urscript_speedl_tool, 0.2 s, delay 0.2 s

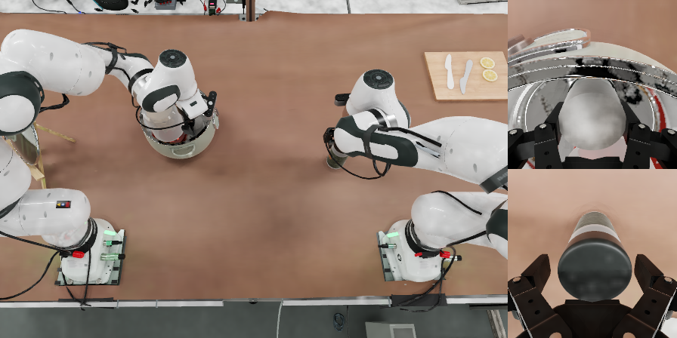R 296 1010 513, 0 100 1, 100 -1 9, 88. L -210 1063 616, 0 100 0, -17 0 -99, 59. Camera 1148, 0 92 39, 100 0 0

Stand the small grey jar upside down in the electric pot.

speedl(in_tool([0.000, 0.000, 0.000, 0.00, 0.00, 0.00]), a=5) # right
rq_move(1) # right
speedl(in_tool([-0.001, 0.004, 0.022, 0.00, 0.00, 0.00]), a=5) # left
rq_move(198) # left
